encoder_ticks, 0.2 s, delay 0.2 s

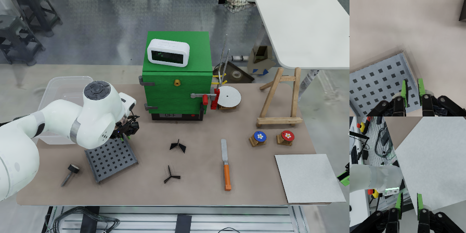R joints 17 6 -62 -128 15 85 -107, 261 -593 75, -35 65 -68, 68 -32 -66, 28. L joints -4 -16 -21 -144 -2 138 -40, 425 208 86, 15 1 -99, 24 -97 3, 21. Camera 1 -1 867, 56 1 -83, 1 -100 -1
2236,2113,1344,586,2217,3013,832,28,1998,1870,1809,408,2026,3614,1596,21

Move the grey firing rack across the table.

2055,2401,1405,759,2359,2808,749,28,2010,1896,1796,452,1990,3526,1462,22
